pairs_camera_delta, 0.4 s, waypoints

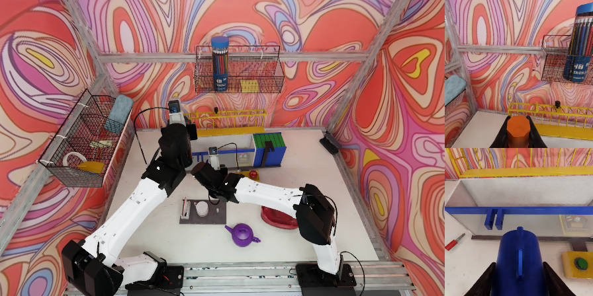R -42 79 852, -13 -32 94, 99 -7 11, 46. L -143 -106 678, -18 -76 62, 98 -14 11, 17. Camera 891, 0 -64 -77

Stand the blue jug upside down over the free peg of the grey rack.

R: position x=+24 y=+21 z=-3 rotation rx=-20.8 ry=-4.6 rz=+7.9 grip=-5 | L: rotation rx=+0.0 ry=+0.1 rz=-0.1 grip=-17
